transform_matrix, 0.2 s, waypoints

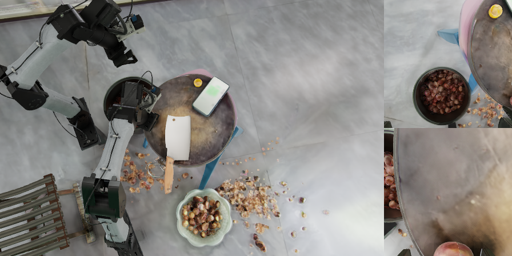R 249 118 399, 27 19 -95, 57 -82 0, 59. L 279 292 581, 47 -1 -88, 2 -100 2, 92. Camera 250 -275 1468, 12 26 -96, 91 -41 0
right matrix: 0.777 0.569 0.268 0.249 0.538 -0.822 0.187 0.118 0.327 -0.002 -0.945 0.399; gripper: 0.059
left matrix: 0.883 0.019 0.469 0.279 0.027 -1.000 -0.010 0.292 0.469 0.021 -0.883 0.581; gripper: 0.092

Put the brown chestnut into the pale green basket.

right matrix: 0.777 0.569 0.268 0.250 0.538 -0.822 0.187 0.117 0.326 -0.001 -0.945 0.399; gripper: 0.017
